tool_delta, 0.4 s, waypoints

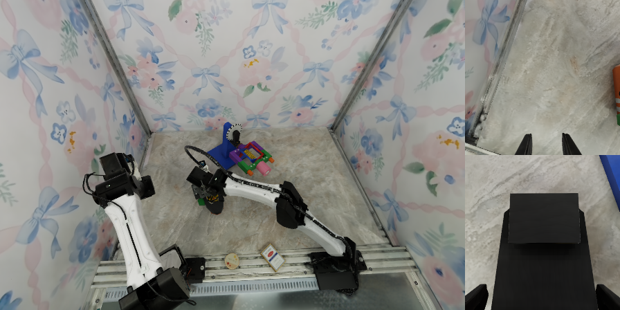R -109 790 440, -22 84 50, 92 0 40, 92. L -314 613 326, -19 87 46, 92 0 38, 25. Camera 859, 1 78 62, 100 -1 0

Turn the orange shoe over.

R499499500500500499461 L500499499500500500499
